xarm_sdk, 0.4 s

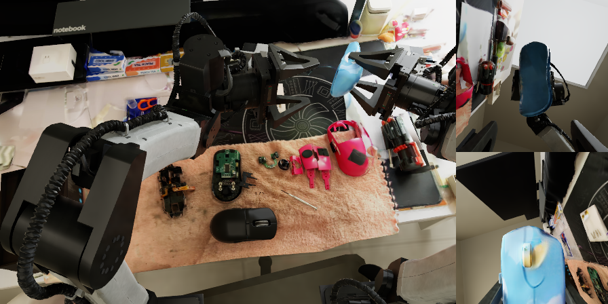R 372 -190 165, 61 78 -11, -26 7 -96, 51. L 345 -105 179, 12 -99 -12, 28 -8 96, 77. Camera 5 12 692, 41 4 -91, -7 -100 -7
right.set_servo_cartesian([372.3, -189.6, 164.5, -96.4, 14.6, -39.6])
right.set_gripper_position(464)
left.set_servo_cartesian([345.0, -105.0, 179.2, 97.1, 15.2, 9.1])
left.set_gripper_position(700)

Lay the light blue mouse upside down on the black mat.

right.set_servo_cartesian([372.2, -189.6, 164.5, -96.4, 14.6, -39.6])
right.set_gripper_position(418)
left.set_servo_cartesian([342.9, -105.0, 180.2, 96.3, 13.8, 8.3])
left.set_gripper_position(709)
